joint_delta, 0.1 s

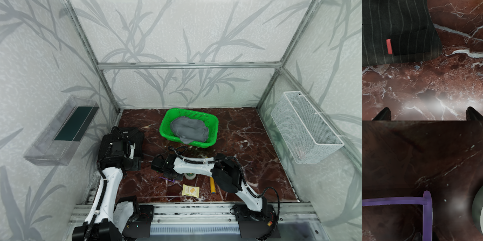R joints 70 131 102 -60 15 83, 197 95 15, 25 -7 -97, -25 -97 1, 6. L joints 8 54 41 -53 3 6, 217 324 116, 41 0 -91, 1 -100 0, 69. Camera -122 58 885, 64 0 -77, 0 -100 -1

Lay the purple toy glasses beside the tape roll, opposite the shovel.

R501506507492499500494 L500500500500500500501
